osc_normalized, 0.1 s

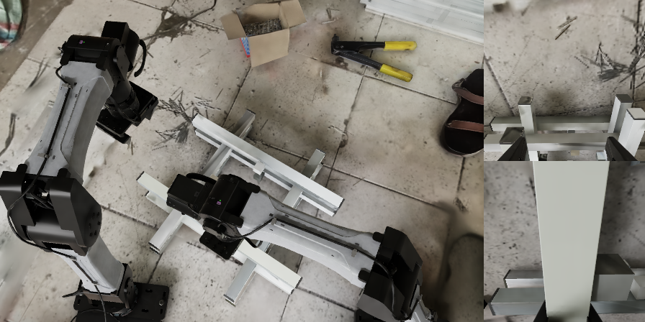R 138 81 127, 0 1 -100, 89 -46 -1, 24. L 332 301 188, 1 -1 -100, 90 -44 1, 67. Camera -21 38 921, 38 4 -92, 11 -99 0

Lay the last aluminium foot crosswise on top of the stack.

[0.000, -0.001, -0.004, 0.000, 0.000, 0.000, 1.00, 0.000, 0.000, 0.000, 0.000, 0.000, 0.000, -0.42]
